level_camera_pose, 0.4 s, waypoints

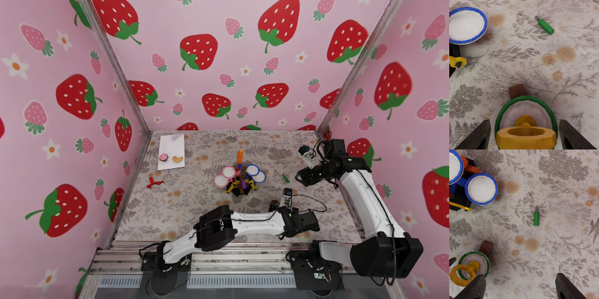R 338 681 411, -22 89 40, 89 1 46, 70. L 247 805 314, 14 71 69, 98 0 -21, 71. Camera 886, -1 78 63, 100 1 0
R585670353478589540589501546070 L562701328514571569598500479071

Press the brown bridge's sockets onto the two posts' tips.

R584670353478589540589501546070 L562701329514571569598500480012
